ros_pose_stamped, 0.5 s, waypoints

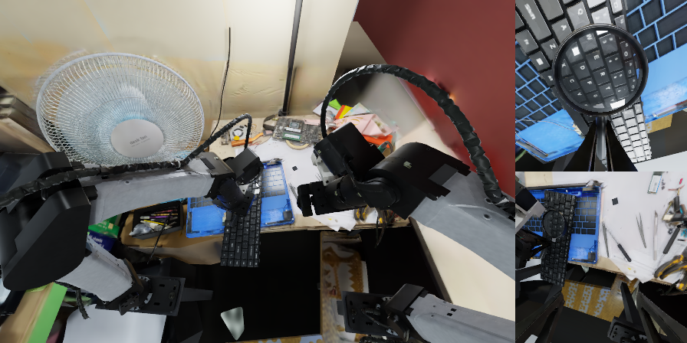R 219 -128 163, 25 21 -95, 27 -95 -14, 93. L 240 77 31, 9 -8 -99, -32 -94 5, 13. Camera 17 -15 623, 51 7 -86, 7 -100 -4
right_pose: {position: {x: 0.2190, y: -0.1280, z: 0.1626}, orientation: {x: -0.978, y: -0.127, z: -0.138, w: 0.089}}
right_gripper: {position: 0.0929}
left_pose: {position: {x: 0.2399, y: 0.0773, z: 0.0306}, orientation: {x: 0.985, y: -0.163, z: 0.051, w: 0.034}}
left_gripper: {position: 0.0127}

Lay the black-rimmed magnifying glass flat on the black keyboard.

right_pose: {position: {x: 0.2191, y: -0.1280, z: 0.1627}, orientation: {x: -0.978, y: -0.127, z: -0.139, w: 0.089}}
right_gripper: {position: 0.0930}
left_pose: {position: {x: 0.2391, y: 0.0787, z: 0.0113}, orientation: {x: 0.985, y: -0.163, z: 0.039, w: 0.028}}
left_gripper: {position: 0.0000}
